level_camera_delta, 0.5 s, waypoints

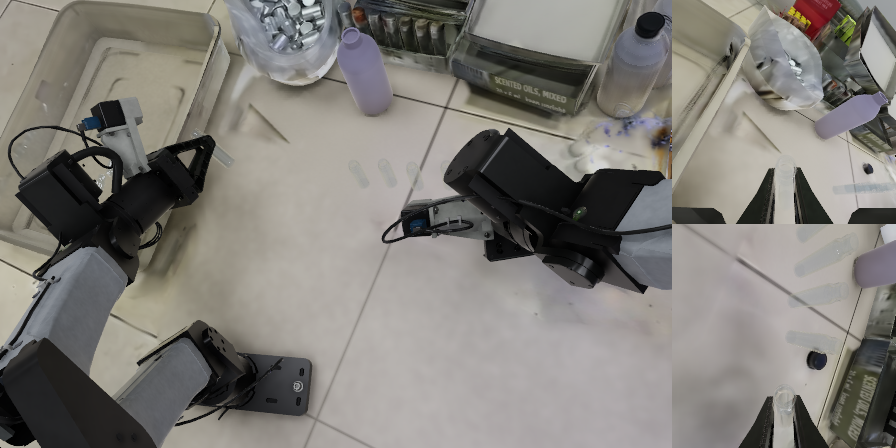R 11 635 240, -30 82 49, -1 -52 86, 16. L -335 580 327, 42 42 80, 83 -53 -16, 16. Camera 696, -25 91 32, 97 26 0

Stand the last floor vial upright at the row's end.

R506490528487552593484 L630537473557579534485
